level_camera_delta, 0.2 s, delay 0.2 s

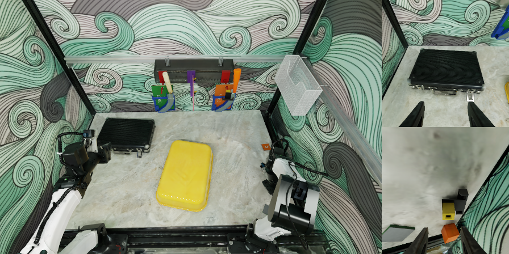R 404 855 325, 40 91 -15, 89 -34 32, 38. L -384 678 462, -2 42 91, 100 0 2, 52. Camera 908, 0 77 64, 100 0 0

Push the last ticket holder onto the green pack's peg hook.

R511517504505499500499 L500500500500500500499
